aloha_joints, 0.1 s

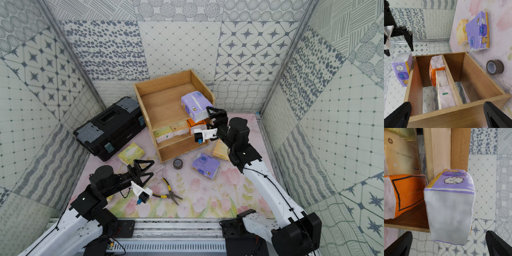R joints 20 67 60 -1 -9 -91, 374 -139 358, 86 49 -14, 12 6 99, 90. L joints -33 30 25 -10 21 97, 193 113 227, 56 -79 -24, -13 20 -97, 90. Camera -107 -65 881, 63 0 -78, 0 -100 0
[-0.571, 0.521, 0.437, -0.178, 0.365, 1.700, 0.99, 0.353, 1.167, 1.054, -0.013, -0.153, -1.592, 0.99]

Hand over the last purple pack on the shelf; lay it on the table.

[-0.571, 0.521, 0.437, -0.178, 0.365, 1.700, 1.00, 0.337, 1.148, 1.030, 0.002, -0.196, -1.594, 1.00]
